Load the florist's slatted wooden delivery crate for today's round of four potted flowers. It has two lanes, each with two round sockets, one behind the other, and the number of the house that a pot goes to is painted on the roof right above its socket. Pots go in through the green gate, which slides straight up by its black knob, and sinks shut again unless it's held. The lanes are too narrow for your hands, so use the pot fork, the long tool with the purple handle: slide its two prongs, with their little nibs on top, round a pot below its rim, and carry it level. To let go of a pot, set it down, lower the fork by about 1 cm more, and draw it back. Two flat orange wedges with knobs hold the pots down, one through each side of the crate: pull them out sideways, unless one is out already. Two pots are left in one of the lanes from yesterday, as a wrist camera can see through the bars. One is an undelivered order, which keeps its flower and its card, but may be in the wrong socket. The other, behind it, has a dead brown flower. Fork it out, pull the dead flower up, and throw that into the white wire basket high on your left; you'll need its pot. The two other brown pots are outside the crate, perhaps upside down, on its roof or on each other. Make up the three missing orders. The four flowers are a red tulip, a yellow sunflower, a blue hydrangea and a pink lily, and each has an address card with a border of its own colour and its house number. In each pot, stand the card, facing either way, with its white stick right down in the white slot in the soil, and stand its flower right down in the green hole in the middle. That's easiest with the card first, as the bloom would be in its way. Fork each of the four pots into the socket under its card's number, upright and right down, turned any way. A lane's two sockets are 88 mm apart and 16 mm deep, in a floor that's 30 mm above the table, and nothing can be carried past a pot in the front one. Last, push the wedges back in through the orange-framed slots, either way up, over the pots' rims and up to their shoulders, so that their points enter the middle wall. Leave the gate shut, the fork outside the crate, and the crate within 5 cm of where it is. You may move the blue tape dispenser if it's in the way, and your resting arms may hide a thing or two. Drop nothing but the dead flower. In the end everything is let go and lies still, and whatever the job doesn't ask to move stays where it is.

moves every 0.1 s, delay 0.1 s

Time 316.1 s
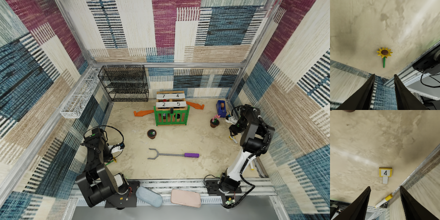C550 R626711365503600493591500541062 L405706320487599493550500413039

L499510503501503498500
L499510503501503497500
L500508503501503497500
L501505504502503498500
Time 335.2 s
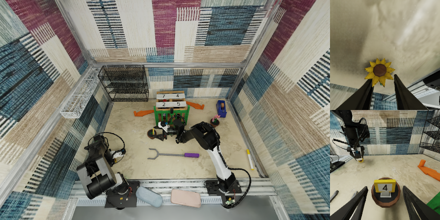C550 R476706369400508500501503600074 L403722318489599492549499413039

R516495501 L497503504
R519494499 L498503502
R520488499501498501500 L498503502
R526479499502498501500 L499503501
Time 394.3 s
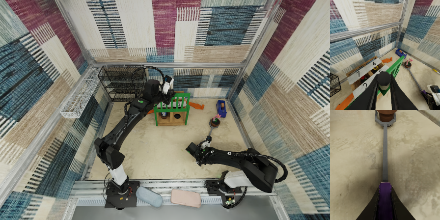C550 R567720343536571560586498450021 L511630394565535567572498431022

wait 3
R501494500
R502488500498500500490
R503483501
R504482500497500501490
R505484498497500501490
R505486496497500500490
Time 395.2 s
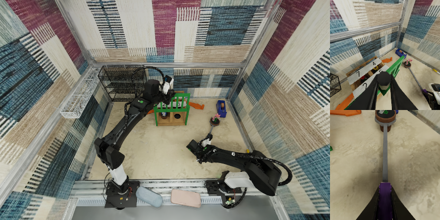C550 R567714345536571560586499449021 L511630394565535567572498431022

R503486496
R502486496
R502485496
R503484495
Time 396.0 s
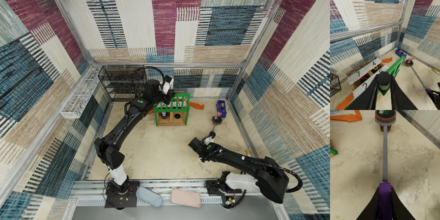C550 R568706341536572560587498450021 L511630394565535567572498431022

R489498460500493502490
R486501460500491501490
R486502463500491500490
R482503469501490499490
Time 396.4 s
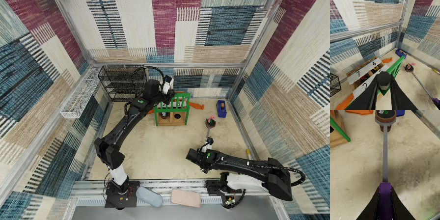C550 R558705330522573565594502465021 L511630394565535567572498431022

R478503476501490499490
R473502480502489499490
R467499485502488500490
R462498489502488501490
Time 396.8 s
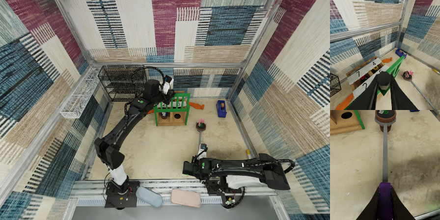C550 R548707322513573567598501481021 L511630394565536567572498431022

R462498492502488501490
R469499495502490500490
R473499499502491500490
R477499503502493499490
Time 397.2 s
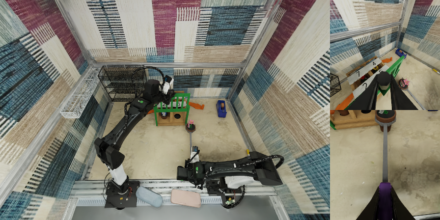C550 R537707320504573568600503491021 L511630394565536567572498431022

R478498504502493499490
R481498505502494499490
R484498504501495499490
R488499504501496499490
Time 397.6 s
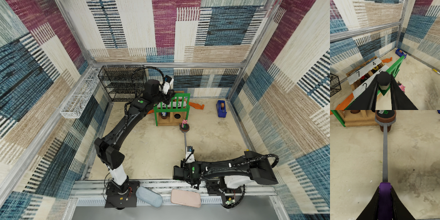C550 R531707320500573568600502498021 L511630394565536567572498431022

R493499503
R494500504501498499490
R494500505501498498490
R493501506
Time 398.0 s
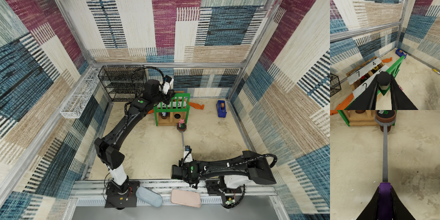C550 R529707321499573568600501501021 L511630394565536567572498431022

R492500506501498498490
R495500504
R497499502
hold
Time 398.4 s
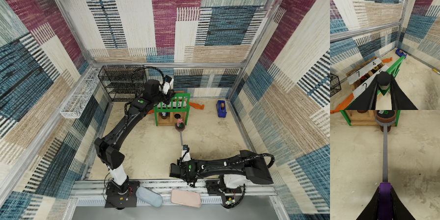C550 R527707323499573569600499502021 L511630394565536567572498431022

hold
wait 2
R497498504501501502490
R494497507502501503490
R493497510502501504490
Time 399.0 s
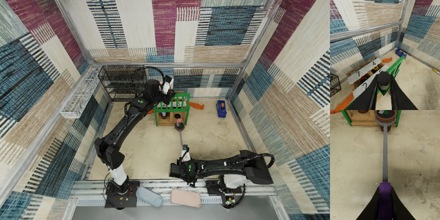C550 R526707323498573569600500502021 L511630394565536567572498431022

R492496512502501504490
R493496513503501503490
R494496513503500502490
R495497508
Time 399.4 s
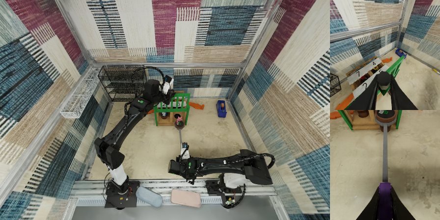C550 R525707327497572570600503501021 L511630394565536567572498431022

R497497505
R498497503
R498498502
R499498502
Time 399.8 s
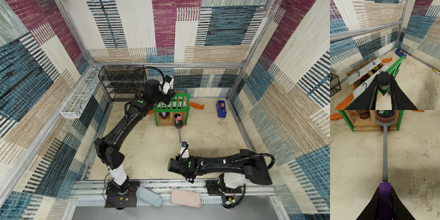C550 R524706327497571570600503502021 L511630394565536567572498431022

R499498502
R499498502
R500498502
R498499506
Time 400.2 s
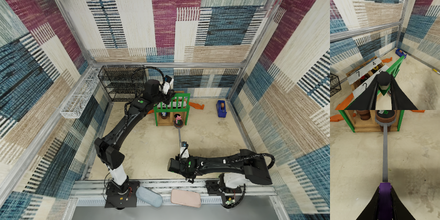C550 R524706328496571571600504502021 L511630394565536567572498431022

R497499510500499501490
R497500512
R497501511499498500490
R497502509
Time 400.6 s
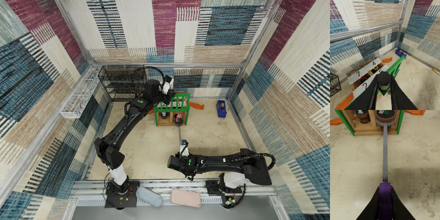C550 R524705332497570572600504501021 L511630394565536567572498431022

R497503508498498499490
R497504508497498499490
R496505507497498500490
R494505508497497501490
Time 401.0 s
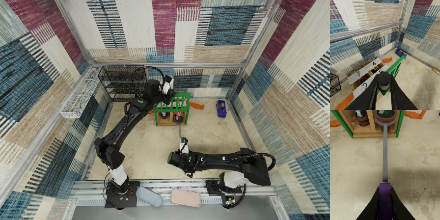C550 R525705336499569572600501500021 L511631394565536567572498431022

R493504507497497502490
R492504508497497502490
R493505508497497502490
R493505508497497503490
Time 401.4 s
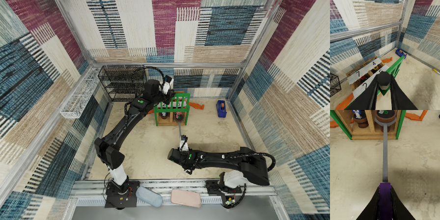C550 R525705339499569573600501501021 L511631394565536567572498431022

R492504509497498503490
R492504509497498504490
R492504510498498504490
R491503510498497504490
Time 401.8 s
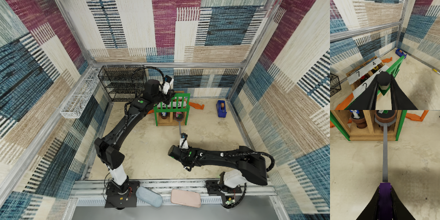C550 R525706343499569572600500500021 L511631394565536567572498431022

R490503510498497504490
R490504510497497504490
R490504510497497505490
R490503511498497505490
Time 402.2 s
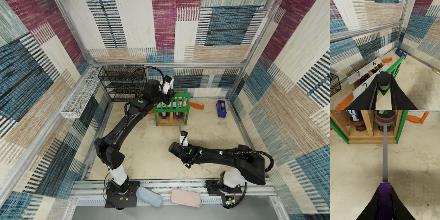C550 R526707347499569572600500501021 L511631394565536567572498431022

R489503512498497506490
R489502508498497505490
R489502507498497505490
R489502506498497505490
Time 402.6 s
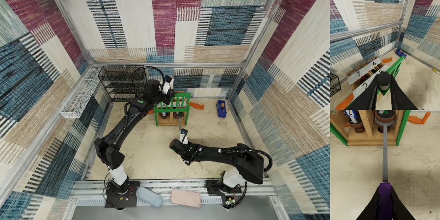C550 R526707350499569573600500501021 L511631394565536567572498431022

R489502508498497506490
R490501508499498506490
R492501507499498506490
R493501506499499505490
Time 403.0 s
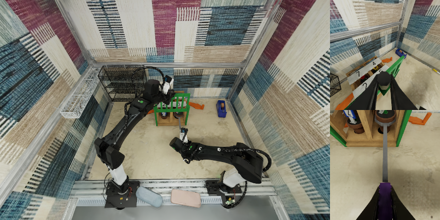C550 R526707353499569573600501501021 L511631394565536567572498431022

R493501504498499505490
R493502502498499505490
R492501501498499505490
R492501500498499505490
